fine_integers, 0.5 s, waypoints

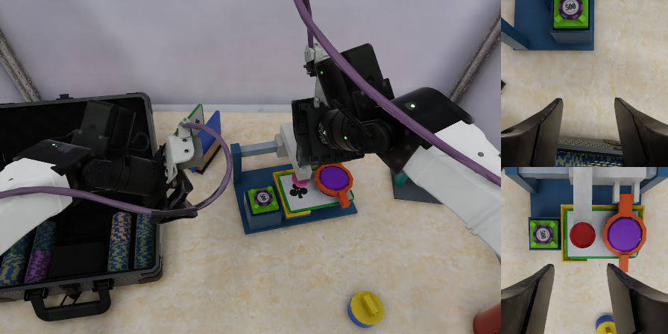R 395 -121 258, 67 14 -73, 20 -98 -1, 51. L 349 100 178, 20 -78 -59, -97 -23 -2, 51. Camera 8 5 719, 61 -2 -79, -1 -100 2
39501,-12057,25778,-28320,-2858,-11260,5067,34856,10033,17779,18740,-15009,9719,5133

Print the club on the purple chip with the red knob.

40674,-12201,25770,-28109,-2819,-11630,5014,33711,10461,17963,18349,-14979,9619,5086
